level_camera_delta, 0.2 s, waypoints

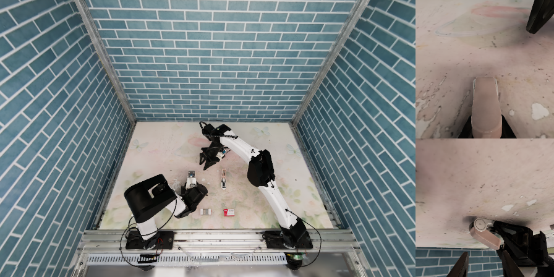R -14 808 473, -45 84 -31, 53 -3 -84, 36. L -73 870 408, -3 50 87, 100 4 1, 26. Camera 884, 1 77 63, 100 -1 0

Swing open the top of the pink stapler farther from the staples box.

R500500500500500500499 L507491508502522497490
